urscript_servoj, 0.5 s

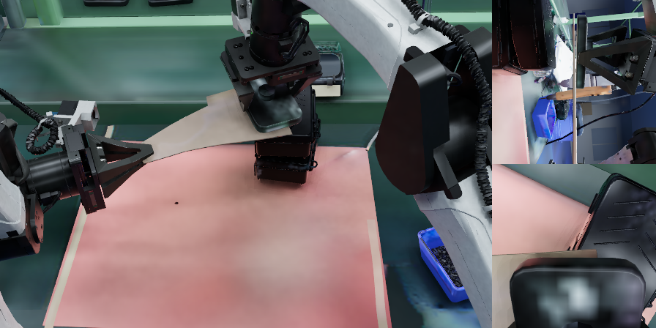R joints 35 137 145 -86 2 12, 411 19 158, 20 9 -98, 39 -92 0, 64. L joints 15 105 26 76 83 -82, 322 174 140, 38 -93 -1, -7 -4 100, 2. Camera -249 1 704, 70 5 -71, 4 -100 -4
servoj([0.6104, 2.3945, 2.5384, -1.5063, 0.0431, 0.2064]) # right
rq_move(82) # right
servoj([0.2639, 1.8342, 0.4491, 1.3259, 1.4464, -1.4333]) # left
rq_move(248) # left

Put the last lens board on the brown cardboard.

servoj([0.6114, 2.3766, 2.5174, -1.4989, 0.0447, 0.2071]) # right
rq_move(21) # right
rq_move(255) # left
